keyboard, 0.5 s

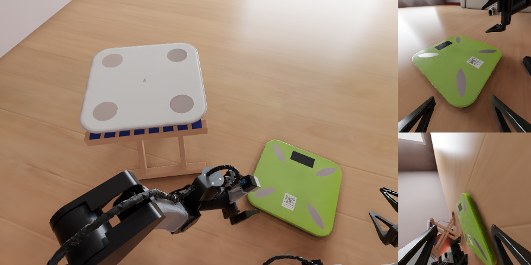R 480 618 166, -23 43 87, 10 90 -42, 93. L 141 652 202, 89 42 20, 22 0 -98, 93. Camera 707, -1 84 54, 100 1 0

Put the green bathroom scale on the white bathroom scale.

R> d1 s1
